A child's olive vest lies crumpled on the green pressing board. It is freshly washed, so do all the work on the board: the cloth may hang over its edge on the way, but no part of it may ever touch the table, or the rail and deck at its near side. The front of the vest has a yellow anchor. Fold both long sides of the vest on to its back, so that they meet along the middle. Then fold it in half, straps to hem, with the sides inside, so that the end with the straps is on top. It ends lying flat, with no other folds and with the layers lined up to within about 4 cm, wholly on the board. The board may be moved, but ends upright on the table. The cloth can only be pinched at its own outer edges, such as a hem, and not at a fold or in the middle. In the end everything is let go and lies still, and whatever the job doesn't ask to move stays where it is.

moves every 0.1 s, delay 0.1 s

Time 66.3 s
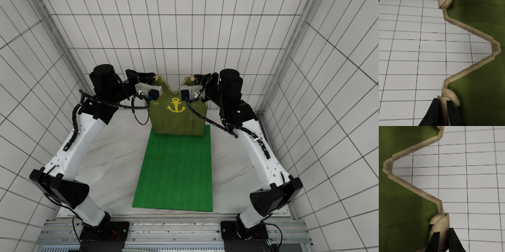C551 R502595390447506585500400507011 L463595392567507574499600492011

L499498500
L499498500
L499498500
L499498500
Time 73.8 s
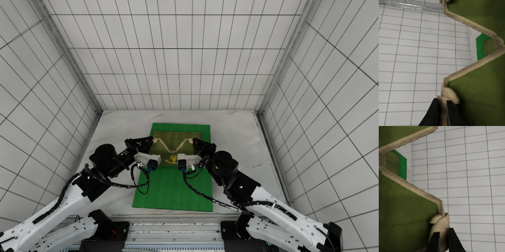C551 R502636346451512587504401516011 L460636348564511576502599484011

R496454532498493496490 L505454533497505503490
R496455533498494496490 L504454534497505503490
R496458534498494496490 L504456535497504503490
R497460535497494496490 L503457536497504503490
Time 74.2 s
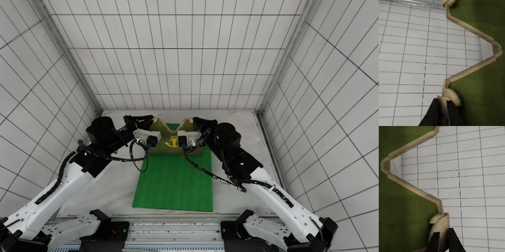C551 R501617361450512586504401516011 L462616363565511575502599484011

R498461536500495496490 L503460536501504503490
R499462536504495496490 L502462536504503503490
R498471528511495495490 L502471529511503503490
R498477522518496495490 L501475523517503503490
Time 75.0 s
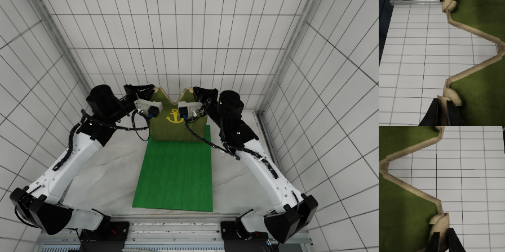C551 R501599379448493585500400492011 L464597381567492574502600509011

R501468537521498498490 L500470538521500501490
R502466538515498498490 L499466539515500501490
R503463533511498499490 L498463536511501500490
R503468530509498500490 L497468533508501500490
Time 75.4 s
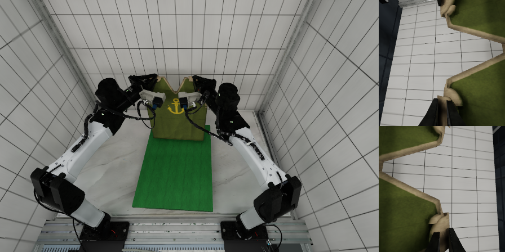C551 R501593393448482583499402479011 L465591395566482573502597522011

R503479530505498499490 L497480532504501501490
R502489532502498498490 L498492533
R502497523 L498501524498500503490
R501502512 L497506515497500503490
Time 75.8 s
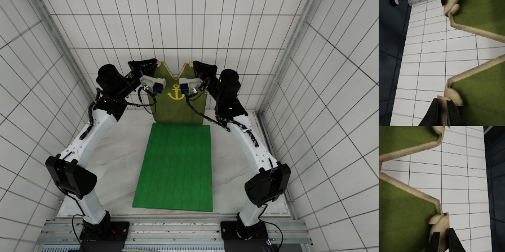C551 R502587401447477582500404473011 L465585403567477571503596528011

R501503504 L497506507497500502490
R501500502 L496502504
R501500490497499499490 L495501492496500502490
R500500478493500499490 L494502480493500502490
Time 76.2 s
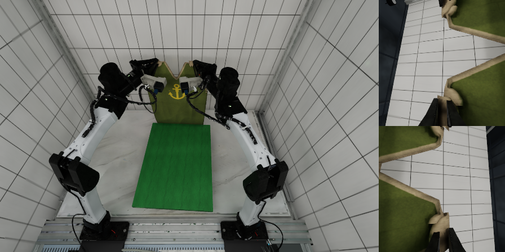C551 R501588403446479581500403474011 L466586404567479571502597526011

R500500468490500499490 L494501469489500502490
R503496459488501500490 L493496460488500501490
R502496460485500501490 L494492460485499501490
R502502466481501501490 L496498465481499501490
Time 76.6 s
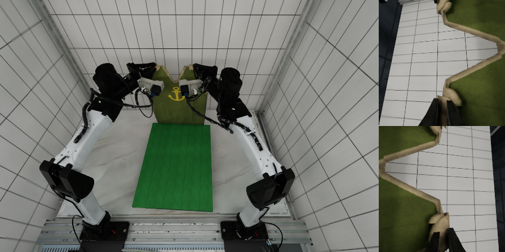C551 R501587395445486583499402483011 L464587397568487573500599517011

R503508481483502500490 L498505479483499501490
R503515492485502500490 L498514491485499501490
R504518497487502500490 L497518498488499501490
R504517498489501500490 L498516499490499501490
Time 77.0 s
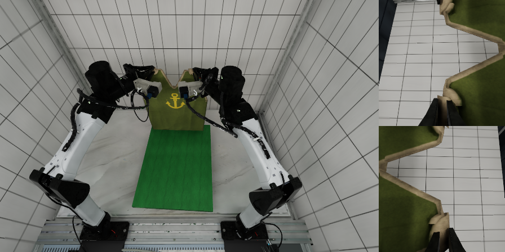C551 R501589390446498584500400497011 L464587391568498573500600503011

R504509498493501500490 L498510498493499500490
R503506498496501501490 L498509499495499500490
R503504499 L498508500496499500490
R503505500498501501490 L498510501496499500490
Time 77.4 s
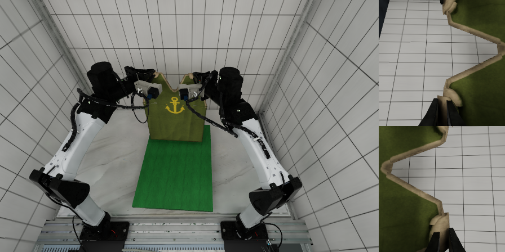C551 R501593390446504584499400505011 L464590391568502573499600497011

R503508501 L498512501496499500490
R504508501498501500490 L498513502496499500490
R504505501 L498508501497499500490
R503500499 L497502499
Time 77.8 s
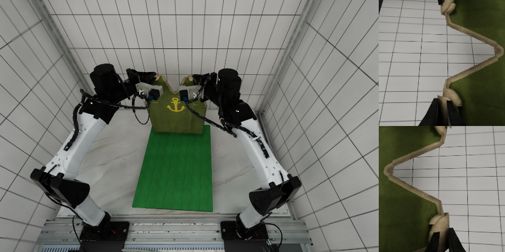C551 R501596390446507584499400508011 L464594392568506573499600493011

R502499498 L497499498
R502499498 L498499498
R503499498 L498499498
R503499498 L498499498
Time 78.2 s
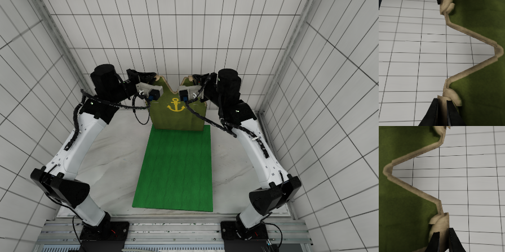C551 R501596390446507584499400508011 L464594392568506573499600493011

R502498498 L498499498
R502496497 L498499498
R502495497 L498499498
R502495498 L499498497
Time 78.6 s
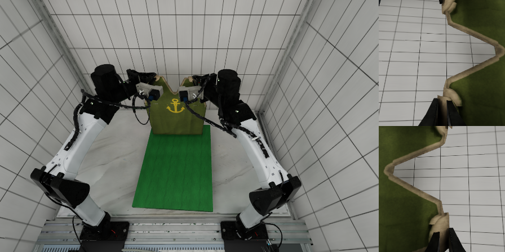C551 R501596390446507584499400508011 L464595392567506574499600493011

R501496499 L499498497
L500499499
hold
hold
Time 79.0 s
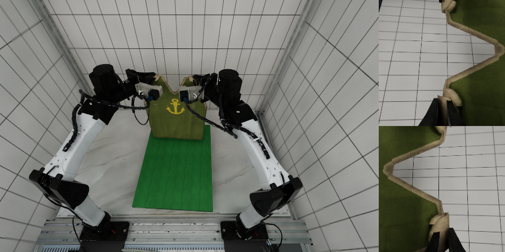C551 R501596390446507584500400508011 L463594392567506574500600493011

hold
hold
hold
hold
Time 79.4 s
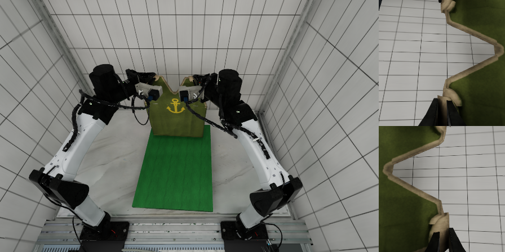C551 R501596390446507584500400508011 L463594392567506574499600493011

hold
hold
hold
hold
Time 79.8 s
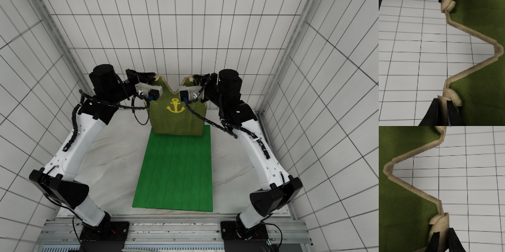C551 R501596390446507584500400508011 L463594392567506574499600493011

hold
hold
hold
hold
